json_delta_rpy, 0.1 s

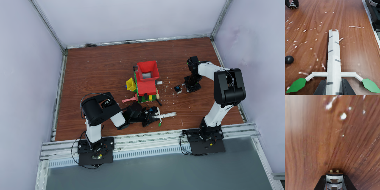R 284 -281 18, 1 1 -100, 96 27 1, 20. L 123 -49 12, 9 -88 -46, -99 -10 -1, 20. Camera -199 45 936, 46 -2 -89, -9 -100 -2

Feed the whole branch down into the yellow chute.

{"right": {"grip": 0.17}, "left": {"grip": 0.36}}
